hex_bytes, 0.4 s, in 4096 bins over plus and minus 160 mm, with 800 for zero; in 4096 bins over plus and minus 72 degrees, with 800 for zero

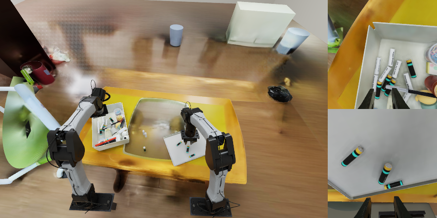R 172 810 368, 3 98 -21, 100 -2 4, 31. L -408 742 532, -37 87 34, 87 18 47, 25. Camera 887, 2 79 62, 100 -2 0

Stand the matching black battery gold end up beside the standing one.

84986293F8337D18E6AB7800800800800800800BDB
